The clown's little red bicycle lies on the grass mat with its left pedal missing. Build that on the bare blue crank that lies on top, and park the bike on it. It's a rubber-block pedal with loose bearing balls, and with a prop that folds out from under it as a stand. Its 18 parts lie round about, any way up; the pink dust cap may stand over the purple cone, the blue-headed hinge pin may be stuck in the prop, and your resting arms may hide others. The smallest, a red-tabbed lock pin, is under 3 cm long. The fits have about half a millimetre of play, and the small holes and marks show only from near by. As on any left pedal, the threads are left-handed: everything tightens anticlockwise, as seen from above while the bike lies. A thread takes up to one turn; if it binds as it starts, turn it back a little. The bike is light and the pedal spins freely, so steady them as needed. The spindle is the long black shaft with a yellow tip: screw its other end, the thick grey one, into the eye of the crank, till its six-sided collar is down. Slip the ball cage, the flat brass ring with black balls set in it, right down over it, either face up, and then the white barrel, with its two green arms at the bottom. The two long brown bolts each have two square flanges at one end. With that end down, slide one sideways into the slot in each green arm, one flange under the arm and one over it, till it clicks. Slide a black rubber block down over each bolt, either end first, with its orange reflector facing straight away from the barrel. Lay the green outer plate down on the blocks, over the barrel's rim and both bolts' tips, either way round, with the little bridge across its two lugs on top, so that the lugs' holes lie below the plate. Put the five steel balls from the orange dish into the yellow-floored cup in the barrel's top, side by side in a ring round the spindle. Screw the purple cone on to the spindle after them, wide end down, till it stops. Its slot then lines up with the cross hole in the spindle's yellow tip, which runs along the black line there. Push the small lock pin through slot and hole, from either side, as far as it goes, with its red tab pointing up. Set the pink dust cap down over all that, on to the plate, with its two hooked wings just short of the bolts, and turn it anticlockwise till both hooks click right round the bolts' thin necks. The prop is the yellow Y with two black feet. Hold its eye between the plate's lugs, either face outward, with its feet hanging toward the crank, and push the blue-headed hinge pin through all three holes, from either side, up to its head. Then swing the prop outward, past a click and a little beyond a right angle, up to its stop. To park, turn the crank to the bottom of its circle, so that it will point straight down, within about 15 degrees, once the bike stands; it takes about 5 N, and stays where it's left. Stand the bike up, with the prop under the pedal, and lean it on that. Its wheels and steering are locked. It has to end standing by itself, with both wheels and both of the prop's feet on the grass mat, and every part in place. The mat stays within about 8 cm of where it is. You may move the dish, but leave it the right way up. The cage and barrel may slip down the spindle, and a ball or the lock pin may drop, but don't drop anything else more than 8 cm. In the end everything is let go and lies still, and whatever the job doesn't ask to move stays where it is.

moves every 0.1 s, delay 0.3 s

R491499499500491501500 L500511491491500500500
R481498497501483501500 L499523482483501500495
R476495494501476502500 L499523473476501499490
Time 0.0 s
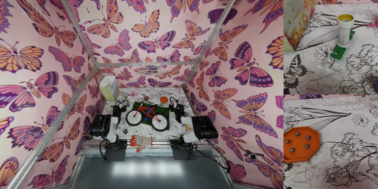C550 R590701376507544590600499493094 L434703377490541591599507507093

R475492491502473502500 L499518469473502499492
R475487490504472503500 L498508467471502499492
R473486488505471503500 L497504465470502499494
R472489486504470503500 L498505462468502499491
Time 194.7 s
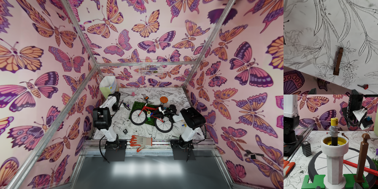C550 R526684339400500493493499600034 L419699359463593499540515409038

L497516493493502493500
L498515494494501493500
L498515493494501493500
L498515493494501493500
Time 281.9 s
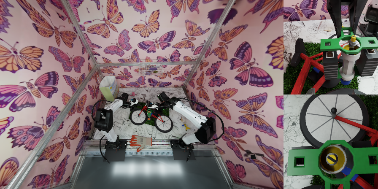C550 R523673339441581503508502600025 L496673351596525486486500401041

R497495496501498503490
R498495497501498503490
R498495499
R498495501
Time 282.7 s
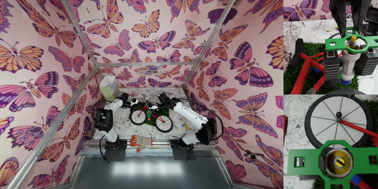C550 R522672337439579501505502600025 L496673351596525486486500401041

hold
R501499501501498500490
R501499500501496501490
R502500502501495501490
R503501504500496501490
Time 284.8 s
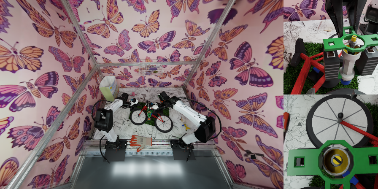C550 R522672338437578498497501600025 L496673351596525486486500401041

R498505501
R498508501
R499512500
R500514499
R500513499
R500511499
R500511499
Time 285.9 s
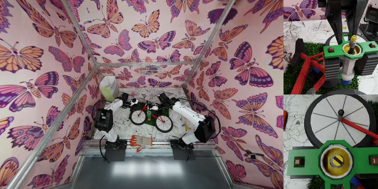C550 R522676339437578498497501600025 L496673351596525486486500401041

R500503499
R500503499
R500503499
R500502499
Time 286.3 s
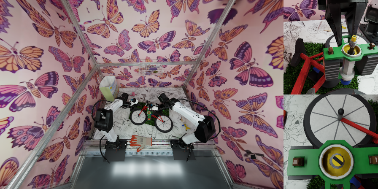C550 R522677339437578498497500600025 L496673351596525486486500401041

R501502499
R501502499
R501502499
hold
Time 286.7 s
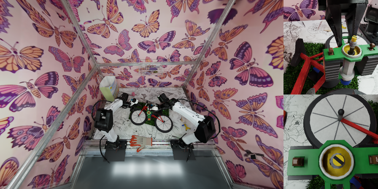C550 R522677339436577498497500600025 L496673351596525486486500401041

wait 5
R501501500499501499516
R501501500499501499516
R501501500499501499515
hold
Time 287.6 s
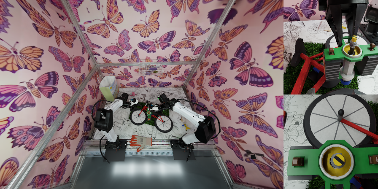C550 R522677338436577498497499600025 L496673351596525486486500401041

hold
hold
hold
hold
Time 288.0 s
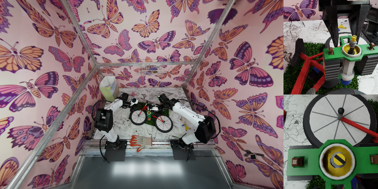C550 R522678338437577498497500600040 L496673351596525486486500401041

hold
R499499501
R499499501
R499499501
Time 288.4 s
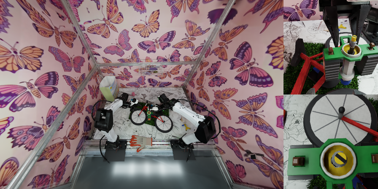C550 R522678338437577498498501600040 L496673351596525486486500401041

R499499501
R499499501
R499499501
R499499501
R499499501
R499499501
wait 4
R503496497498500498500
R506491494495501497500
R507484499493508495500
R509481504491514494500
R510485509490520492496
R512490511488523492500
R514497511487526491495
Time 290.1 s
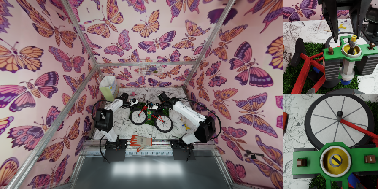C550 R522673339437578499501502600040 L496673351596525486486500401041

R516499511487527491500
R517500512487528491500
R517498513488528491500
R517498513489529492495
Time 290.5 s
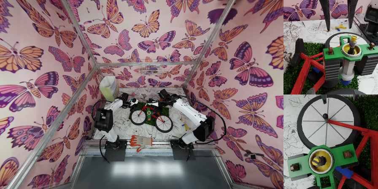C550 R523668343442581504521510597035 L496673351596525486486500401041

R518498512489529492495
R519498512490529493495
R519497513490529493500
R519497513491530494500
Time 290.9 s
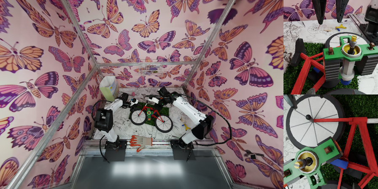C550 R526666348449585510546517587031 L496673351596525486486500401041

R519497513492530494500
R520498513493530494495
R520499515493530494495
R520502518494530494500
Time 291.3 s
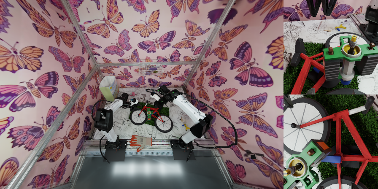C550 R529663352456588516568521570028 L496673351596525486486500401041

R520504520494530495500
R520509524495529495500
R520512528495529495500
R521517533496529494500
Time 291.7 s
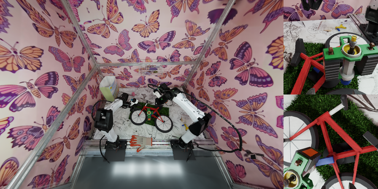C550 R533662357464591522585522548023 L496673351596525486486500401041

R521522536496529494500
R523526537497528494500
R523527537498528494500
R519520529500521495500
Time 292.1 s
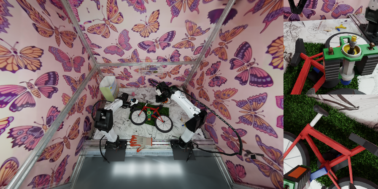C550 R537665366474593525595521523023 L496673351596525486486500401041

R519519530501521495500
R520520531501522495500
R519517528501519495500
R522522528500520495500
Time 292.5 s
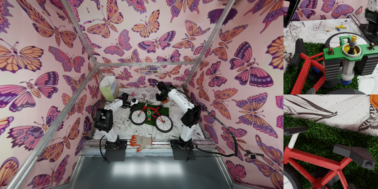C550 R542674375485596525599516498023 L496673351596525486486500401041

R524524528500521494500
R521520525501519495500
R524524525501519494500
R526527525501520493500
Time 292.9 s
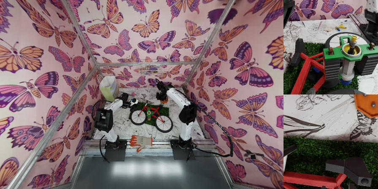C550 R546681382492596525597513480023 L496673351596525486486500401041

R526525525501519493500
R528529526501520493500
R529529523501520493500
R529527521501520493500
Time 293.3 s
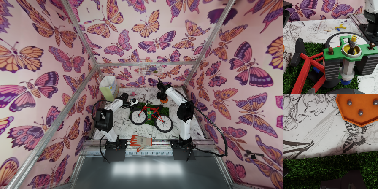C550 R551688389500597524592509463023 L496673351596525486486500401041

R523519516501515494500
R521516513502513494500
R520514510502511494500
R520514510501510494500
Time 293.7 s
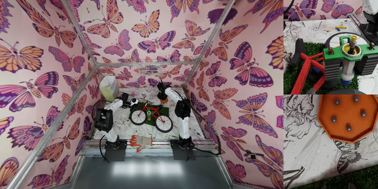C550 R558698395508597522584505447023 L496673351596525486486500401041

R520516508500509494500
R519515507500508494500
R517512505500507494500
R515509505500506494500
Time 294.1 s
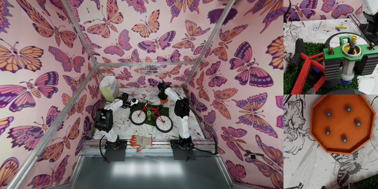C550 R560701397511597522580505440023 L496673351596525486486500401041

R515509505500506495500
R516510505500506495500
R516510503500505495500
R514507503500504495500
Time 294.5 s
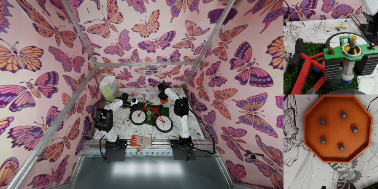C550 R563704399514597521576503435023 L496673351596525486486500401041

R512505502500503495500
R511505500499502495500
R510505500499502495500
R510504500499502495500
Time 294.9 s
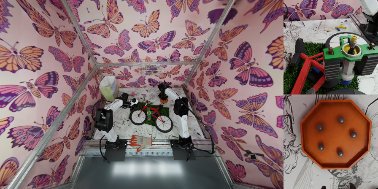C550 R564706400515597521573503432023 L496673351596525486486500401041

R509504499499501495500
R507502498499501497500
R505501498
R502501497
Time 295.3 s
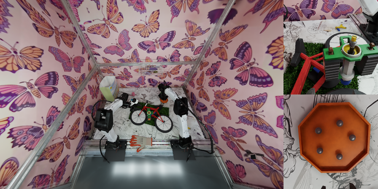C550 R565706401517596521572502431023 L496673351596525486486500401041

R501501498
R500501498
R499501498
hold
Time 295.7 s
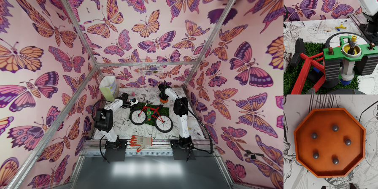C550 R567707401520596521572500430023 L496673351596525486486500401041

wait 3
R500508503501499500500
R500515507502499501500
R501520508
R502521509502499501500
R502520508
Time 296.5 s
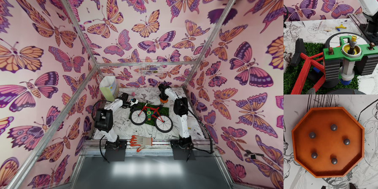C550 R567708400520596520572499430023 L496673351596525486486500401041

R502517507500499500500
R500511506
R500509506
R500507507
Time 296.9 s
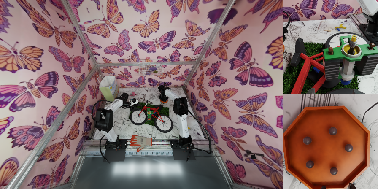C550 R568713401520596520571499430023 L496673351596525486486500401041

R501507507
R502510506
R502511504
R502509504
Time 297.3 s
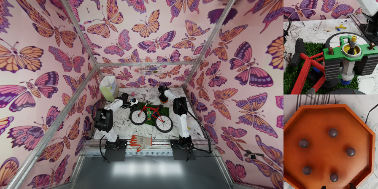C550 R568716401520596519571499430023 L496673351596525486486500401041

R500506504
R500504504
R500504504
R500504503
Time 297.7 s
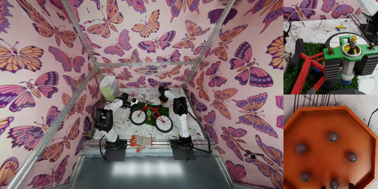C550 R569718402520596519571499430023 L496673351596525486486500401041

R500504502
R500502501
hold
hold
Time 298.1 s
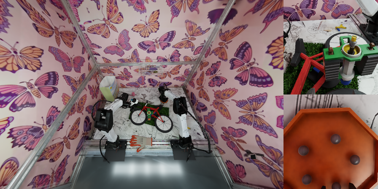C550 R569719402520596520572499430023 L496673351596525486486500401041

hold
hold
R500501500499500500485
R500501500499500501485
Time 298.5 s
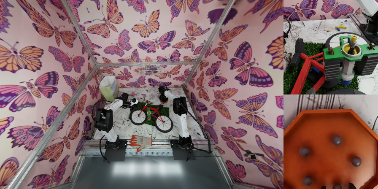C550 R569719403520596520572500431023 L496673351596525486486500401041

R500501499499500500492
R500501498
R500501498
hold
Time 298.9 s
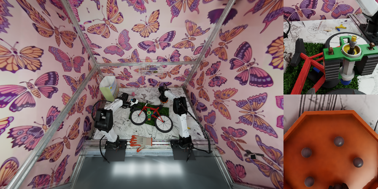C550 R569719403520596521572500431009 L496673351596525486486500401041

hold
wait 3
R499493495498500500500
R499486489496500499500
R491471487499501497500
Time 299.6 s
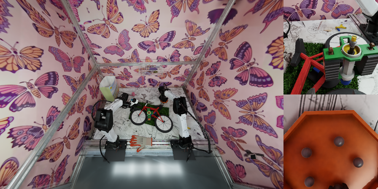C550 R569719403520596521572500431009 L496673351596525486486500401041

R482455489504501496500
R469443487509499495500
R457432483514498494500
R468437488514499496500
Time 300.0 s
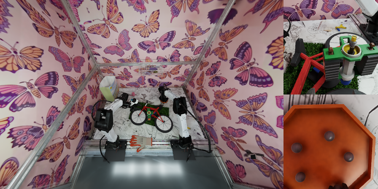C550 R569718400521596516572495431009 L496673351596525486486500401041

R471434485515499496500
R473437479515499496500
R471436470515499495500
R464432463517497495500
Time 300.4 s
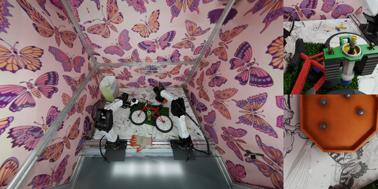C550 R555708395524595521576495435009 L496673351596525486486500401041

R464430459518497497500
R471431458519498497500
R479433457519499498500
R482435455519498498500
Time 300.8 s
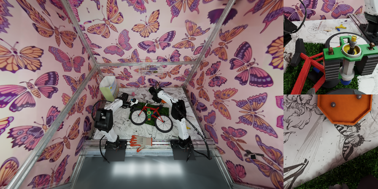C550 R544695386527591531579497439009 L496673351596525486486500401041

R485435453520498500500
R488435451520497501500
R493435450521497503500
R497435449522497504500
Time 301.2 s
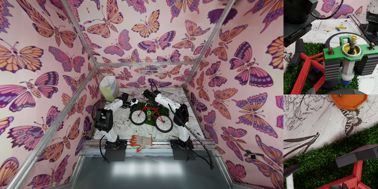C550 R533681372526586544583503445009 L496673351596525486486500401041

R501443453520497504500
R502449458518497505500
R504456462517497504500
R507464472514498504500
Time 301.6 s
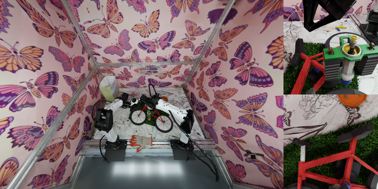C550 R526666355521579558588511453009 L496673351596525486486500401041

R500478473511496500500
R493489474508493497500
R488497474506492495500
R492497482506494496500
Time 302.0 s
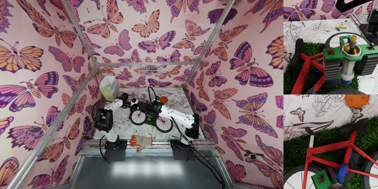C550 R523658343515573567591517461009 L496673351596525486486500401041

R494503490505497495500
R496506495504498494500
R495507496504498494500
R495506496503497495500
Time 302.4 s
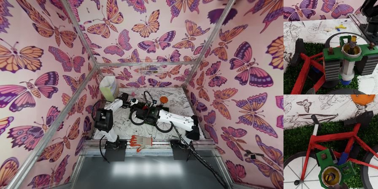C550 R518660335512571569595513470009 L496673351596525486486500401041

R496501496504497496500
R498499497504498497500
R498498497504498498500
R498497497504498498500
